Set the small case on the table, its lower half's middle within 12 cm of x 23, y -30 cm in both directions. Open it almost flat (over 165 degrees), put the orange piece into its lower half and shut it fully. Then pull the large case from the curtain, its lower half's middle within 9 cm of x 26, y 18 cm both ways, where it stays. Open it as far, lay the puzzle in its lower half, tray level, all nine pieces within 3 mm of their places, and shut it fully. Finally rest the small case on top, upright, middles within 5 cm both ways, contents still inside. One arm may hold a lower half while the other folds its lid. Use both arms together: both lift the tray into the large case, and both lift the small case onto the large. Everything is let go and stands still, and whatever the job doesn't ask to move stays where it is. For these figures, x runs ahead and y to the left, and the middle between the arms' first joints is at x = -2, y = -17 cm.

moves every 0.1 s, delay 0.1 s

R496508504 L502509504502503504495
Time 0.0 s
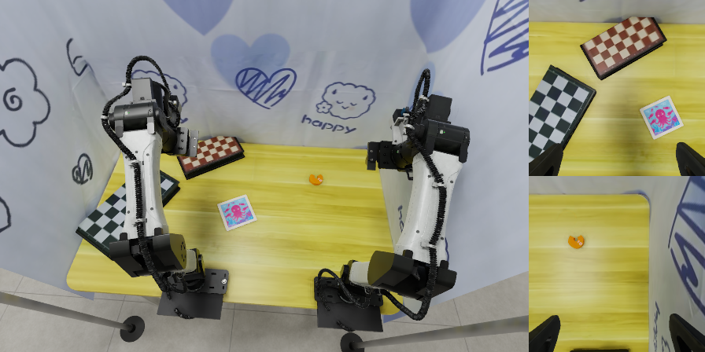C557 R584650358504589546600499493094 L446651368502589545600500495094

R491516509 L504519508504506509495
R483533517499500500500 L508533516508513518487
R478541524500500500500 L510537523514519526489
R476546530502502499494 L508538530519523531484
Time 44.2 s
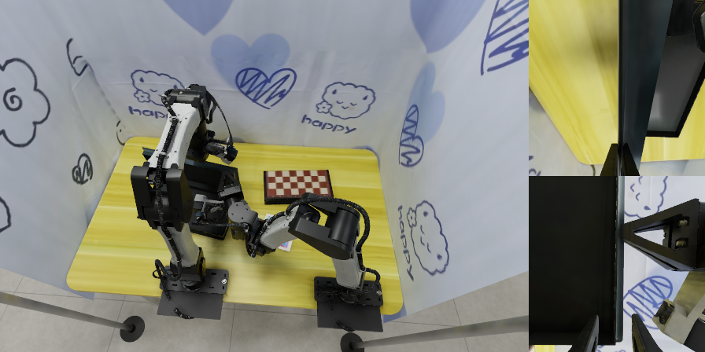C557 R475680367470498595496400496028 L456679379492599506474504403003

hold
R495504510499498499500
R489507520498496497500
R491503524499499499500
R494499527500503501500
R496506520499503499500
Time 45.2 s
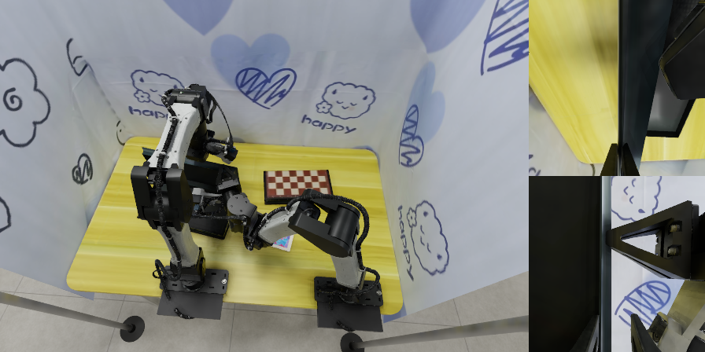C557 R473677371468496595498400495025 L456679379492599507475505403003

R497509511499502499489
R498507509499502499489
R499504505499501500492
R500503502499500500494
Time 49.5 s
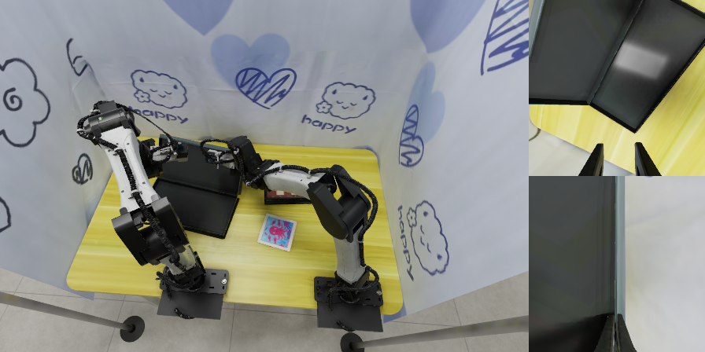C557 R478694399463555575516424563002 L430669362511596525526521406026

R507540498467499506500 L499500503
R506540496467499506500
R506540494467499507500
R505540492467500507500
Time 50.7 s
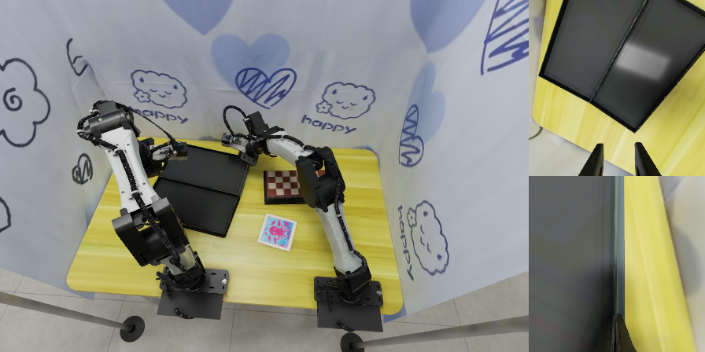C557 R481717410450582528524482596002 L429669363511596527528523407026

R498517488490501501533
R500515486490501500519
R501516485490501500500
R501516485490501500500
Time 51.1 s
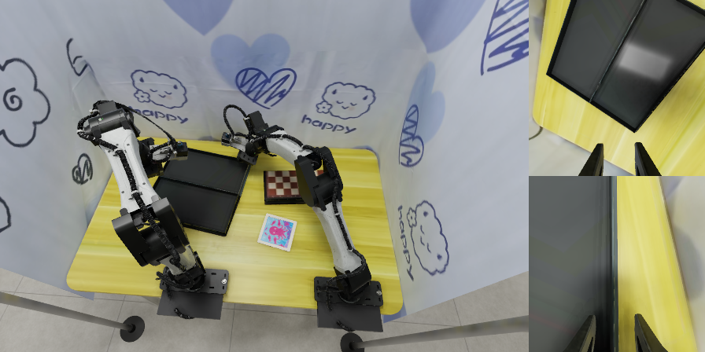C557 R481718411450582527524483596033 L429669363511596527528523407026

R501516484490501500500
R501516485490501500500
R502515486491501499500
R508504485492501498500
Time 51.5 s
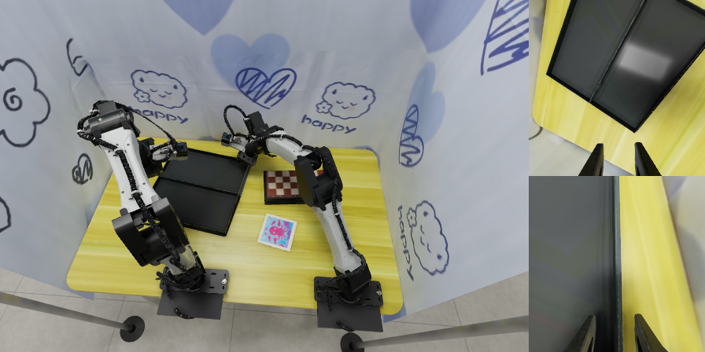C557 R480719410448582524525487596033 L429669363511596527528523407026

R514490485495500498500
R530475481494505498500 L511506496497497499500
R546462477493511498500 L522512493495493498500
R563452469490521499500 L542523486490485496500
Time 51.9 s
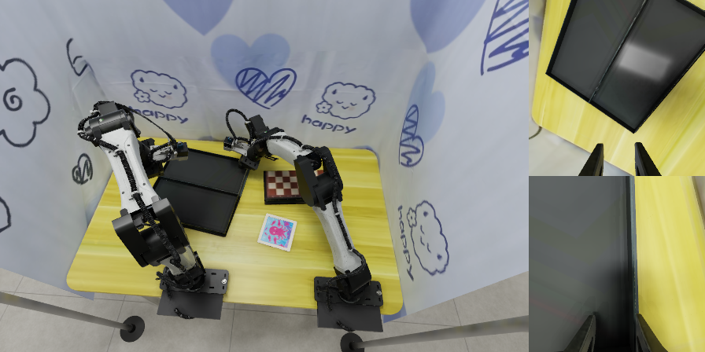C557 R484722405451585518527495596033 L431670362511596526529522407026

R572450464488529498500 L556530482487478496500
R572463457485536498500 L563535480484470496500
R566476454483540497500 L562537481483463496500
R558488447482543497500 L560538483482458496500
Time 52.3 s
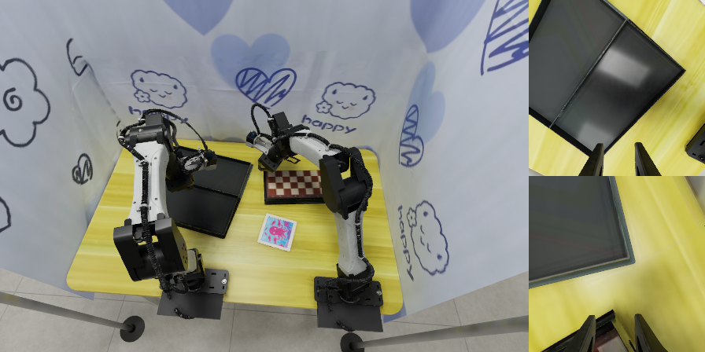C557 R505711395457589517552509585034 L452680355516598513541506409026

R552492444482545498500 L560539485482455496500
R544494440483546499500 L561540486483455496500
R539492440484547499500 L564541487483455496500
R532494435484548500496 L566544488483457495500
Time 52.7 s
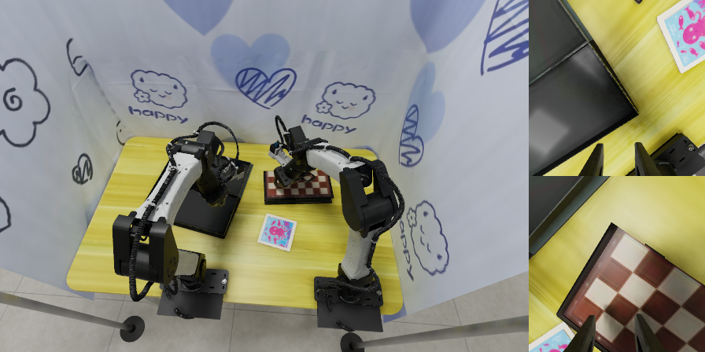C557 R519711376465593512582524552034 L473693348518598499568487428026

R526496430484548500500 L569546490483459493500
R520500424484545501500 L562544493486465493500
R514501422484542501500 L555541497489470493500
R510505430487536501500 L540533502494478494500
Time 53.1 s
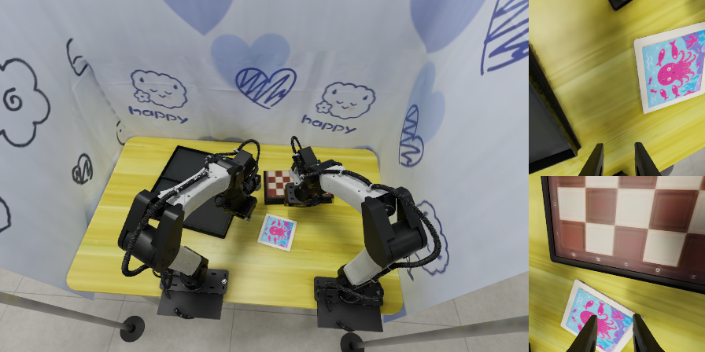C557 R526712354468594509595532506030 L492708342523597489586475456026

R509509439489531500500 L528527505497484495500
R508513458493523499500 L518516506499490496500
R509515474496516498500 L512509505499494498500
R508509490500510497500 L508505503499497499500
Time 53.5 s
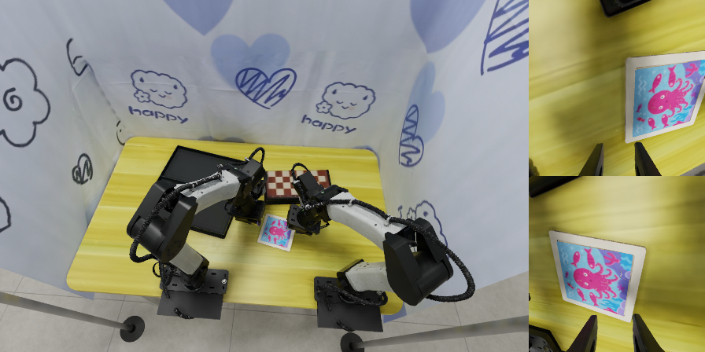C557 R527715335468595504592532477030 L499715342528595489591470471026

R507504498503506497500 L506505501
R504499503506503498500 L505505500
R505498504506502498500 L504505499
R506499503506500498500 L503503499
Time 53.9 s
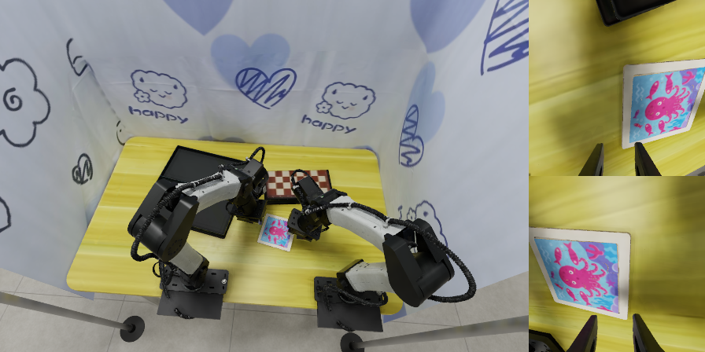C557 R528717332469595502590530469030 L500716342528595489591470473026

R506499503506500497500 L502501501
R505499503505500497500 L502499501
R504499502504500498500
R502500501 L501499501
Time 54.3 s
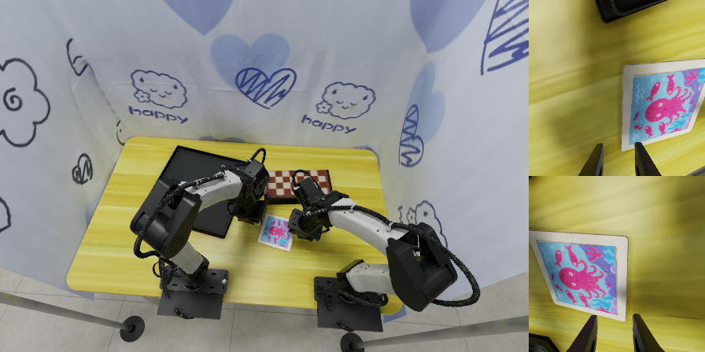C557 R529716333470595506590530470030 L500717342528595488591470473026

L501499502
L501499502
L501498502
L501498502
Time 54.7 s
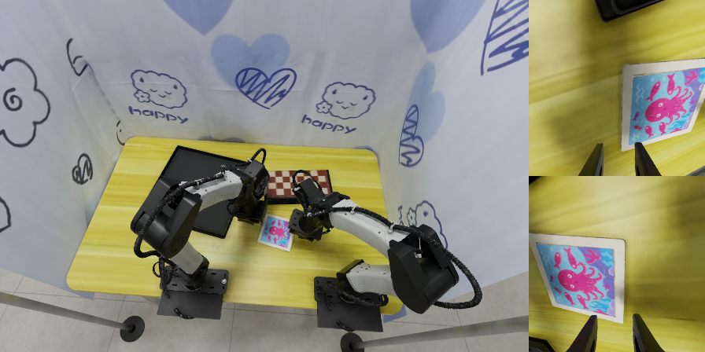C557 R529716333471595507591530470030 L500717342528595488591470473026

L501498502
L501498502
R499507502 L508503501
R498515505499499500500 L514508500
R497519505 L515513500
R497520504 L513515501
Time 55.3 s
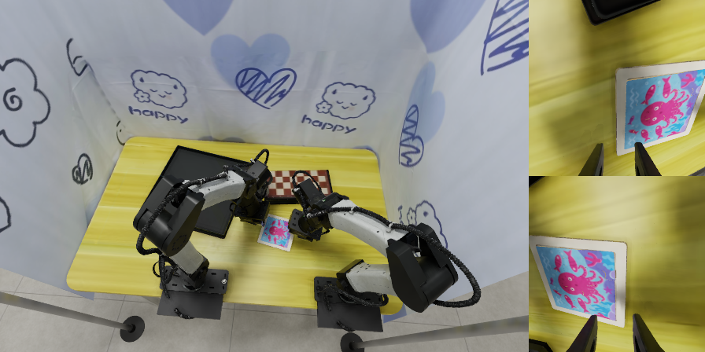C557 R529718334471595508591530470030 L503718342528595487591470472026

R497515504 L508512503502498499500
R497512503 L505511502
R497510502 L501511500
R497511501 L498514497
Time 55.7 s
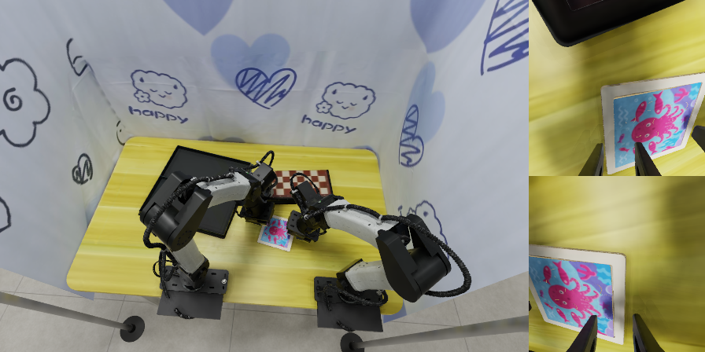C557 R528722335471595508591530470030 L507720343530595489591468472026

R498509500 L495513495
R499507499 L494511493
R500505499 L493509493
R500505498 L493509493
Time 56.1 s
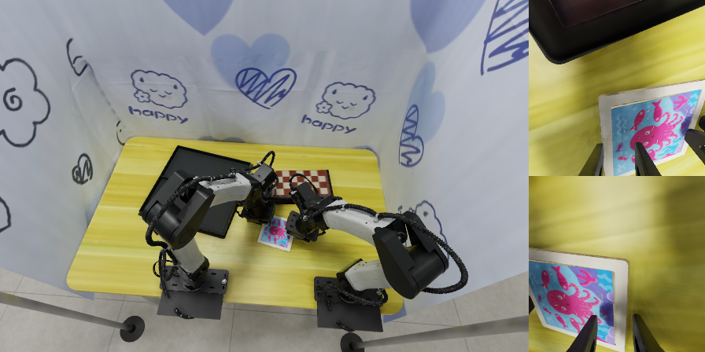C557 R527723335470595508591531471030 L508722344531595490591468472026

R500505498 L492509493
R501505497 L492509493498500503500
R501504497 L494507494
R501504497 L496504498
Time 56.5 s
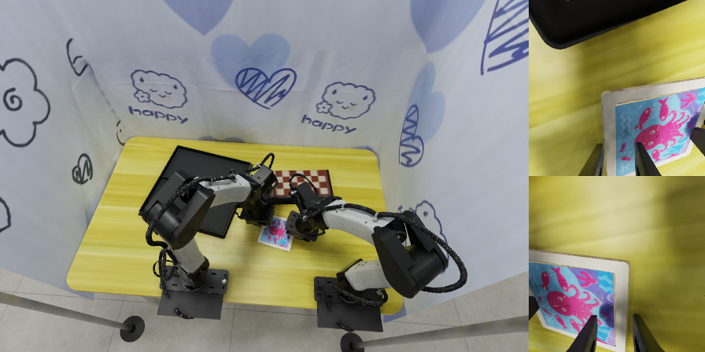C557 R527724335471595508591531471030 L507723343530595489591468473026

R500503498 L497502499
R500503498 L498501500
R500503498 L498501500
R500503498 L498501500
R501503498 L498501500
R500503498 L498501500
R500503498 L498501500
R501503498 L498501500
R501504498 L498501500
R500503498
R500503498
R500502498 L500500499
R499500498 L501499499
R497500499 L503499499
R496500499 L505498499
R492498502500499501500 L508497499501500498500
R489496505501499503500 L511496499501501497500
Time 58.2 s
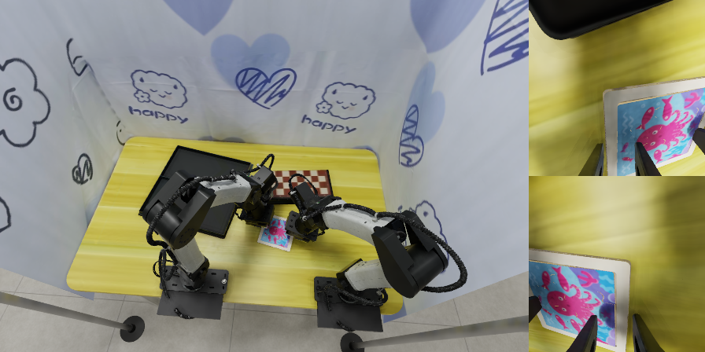C557 R527724335471595508591530471030 L506723342529595489591469473026

R488495508502499504500 L512495500501501496500
R487493510503500505500 L513494499500501495500
R489491510502500504500 L512492500500501495500
R489489509502500504500 L511490500500501495500
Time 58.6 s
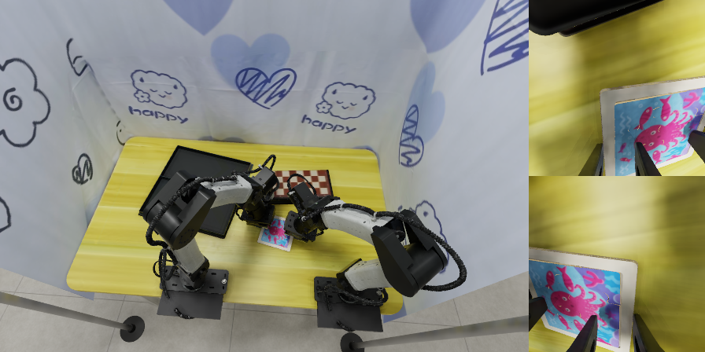C557 R526724336470595509591531472030 L507723342528595490591470473026

R489484508501500503500 L508484500499501495500
R488478507 L505478499499502496500
R483473509 L500472501499502495500
R479470511501501503500 L496466503500502495500
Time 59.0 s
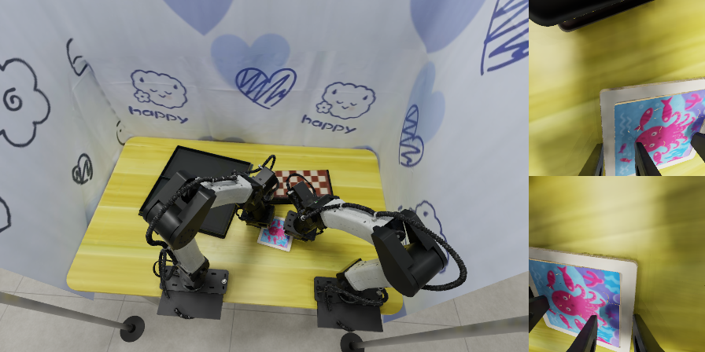C557 R526722335471595507591530472030 L506723341527595488592471473026

R473469515502501503500 L492462508501503493500
R469469517503502503500 L489461511502503492500
R464472518502502503500 L484464511502504492500
R462474517502502504500 L482466510502504492500
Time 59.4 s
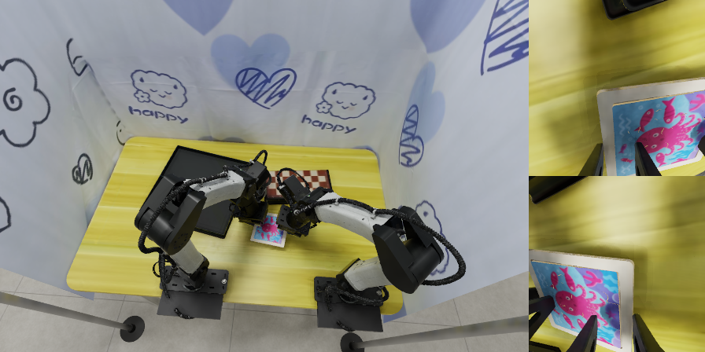C557 R519716337471595508591530472030 L499718342526596487593472475026

R461476518502502504500 L481468509502505492500
R461477518502501504500 L481470509502505492500
R460478518502501504500 L481472509502505492500
R459480518502501504500 L480473509502505492500
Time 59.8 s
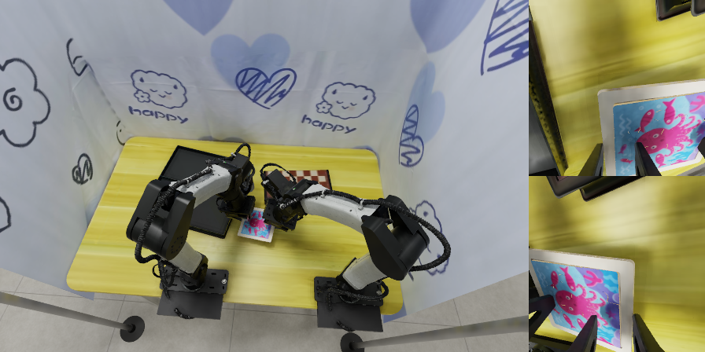C557 R509713340471595507591530473030 L489714345525596487593472477026

R458481518503501504500 L479475508502505492500
R458482518503501504500 L478476508502506492500
R458483518503501503500 L478478508502506492500
R458484518502501503500 L478479508502506492500
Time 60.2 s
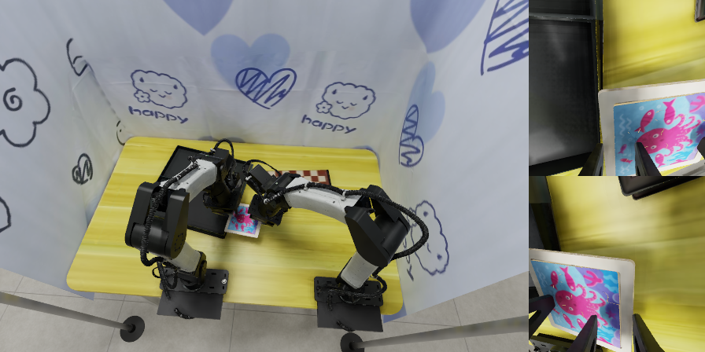C557 R498711343471595506592530474030 L478713348526596487593472478026

R459486518502501503500 L477481508502505493500
R459487517502501504500 L477484507501505494500
R459489517502501503500 L476487506500505494500
R459490516502501503500 L476489506499505494500
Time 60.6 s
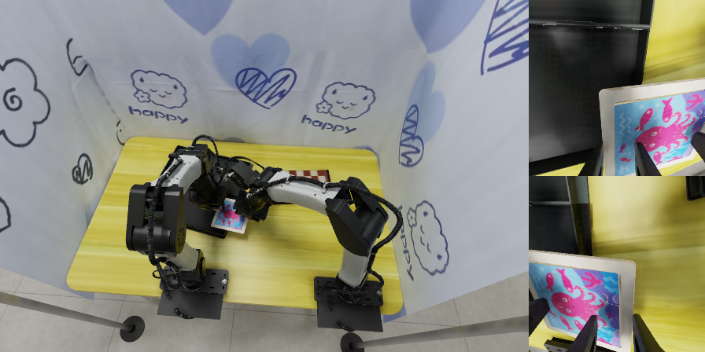C557 R487710346471596506592529474030 L467711351527596489593471477026

R458491516502501503500 L475491506500505495500
R459492516502501503500 L475491506500505495500
R460494516502501503500 L476493507500505495500
R461495516502501503500 L476493507500505495500
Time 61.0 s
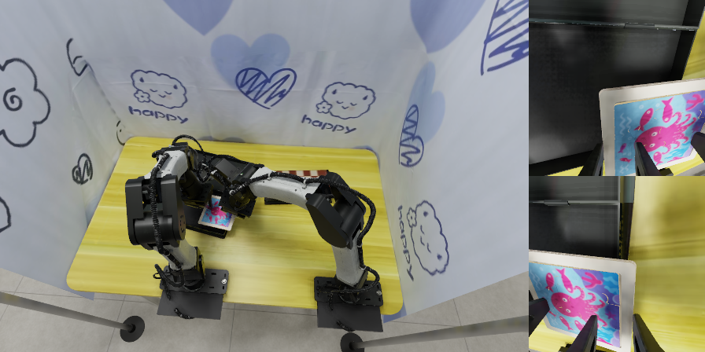C557 R476711349472596505592529474030 L456712354527596489593471478026

R464496514502501503500 L479494506500504495500
R467496513502501503500 L481494505500504495500
R470496512 L485494504500504495500
R472496512 L487494503500503494500
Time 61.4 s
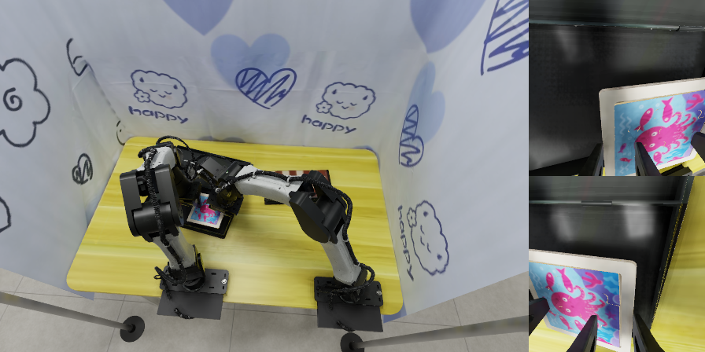C557 R467713351471596505592529474030 L447714357527596489593471477026

R476495512502500503500 L492494502500502494500
R478494512502500503500 L496493501499502494500
R483492510503500503500 L501491500500502495500
R486491508503500503500 L504490499500502495500
